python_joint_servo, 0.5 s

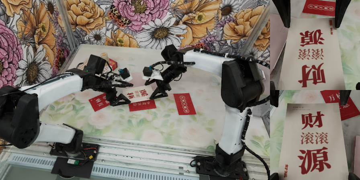R joints 33 110 85 -53 -43 -69, 276 7 125, -23 66 -71, 95 30 -3, 89. L joints -17 65 39 -27 40 40, 234 116 139, 24 -75 -62, -95 -32 1, 94. Camera -246 20 723, 65 7 -76, 11 -99 0
right.servo_j([0.584, 1.918, 1.484, -0.917, -0.754, -1.207])
right.gripper.move(0.089)
left.servo_j([-0.293, 1.141, 0.686, -0.476, 0.698, 0.691])
left.gripper.move(0.094)

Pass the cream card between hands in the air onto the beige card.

right.servo_j([0.584, 1.910, 1.489, -0.917, -0.758, -1.206])
right.gripper.move(0.084)
left.servo_j([-0.297, 1.146, 0.682, -0.445, 0.683, 0.676])
left.gripper.move(0.095)
